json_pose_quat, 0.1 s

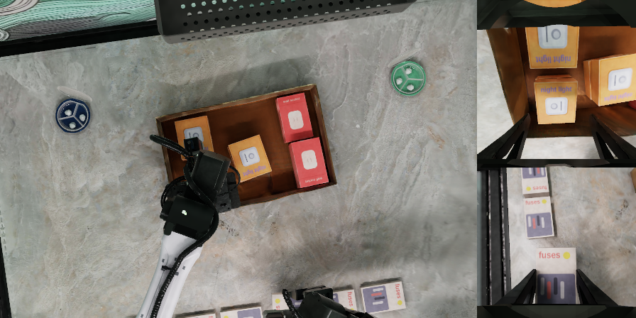R 142 -40 60, 8 52 -85, 99 -10 3, 56. L 405 101 84, 18 -6 -98, 4 -100 7, 87. Camera 406 35 1273, 4 -1 -100, -14 -99 0
{"right": {"position": [0.142, -0.040, 0.060], "rotation": [0.171, -0.712, -0.648, -0.211], "gripper": 0.056}, "left": {"position": [0.405, 0.101, 0.084], "rotation": [0.032, 0.995, 0.025, 0.090], "gripper": 0.087}}

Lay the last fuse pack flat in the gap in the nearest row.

{"right": {"position": [0.130, -0.030, 0.057], "rotation": [0.197, -0.676, -0.672, -0.229], "gripper": 0.044}, "left": {"position": [0.417, 0.102, 0.084], "rotation": [0.013, 0.994, 0.032, 0.106], "gripper": 0.088}}
